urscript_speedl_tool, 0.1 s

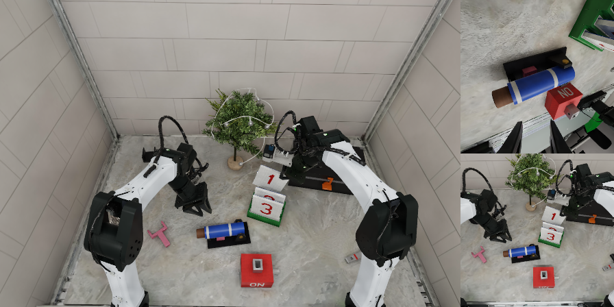R 184 730 522, -37 91 20, -34 7 -94, 9. L -72 786 421, 46 87 -17, 89 -45 8, 30. Camera 922, 1 76 65, 100 -1 0

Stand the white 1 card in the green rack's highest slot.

speedl(in_tool([0.004, -0.002, 0.014, 0.00, 0.00, 0.00]), a=5) # right
rq_move(255) # right
speedl(in_tool([0.000, 0.000, 0.000, 0.00, 0.00, 0.00]), a=5) # left
rq_move(172) # left
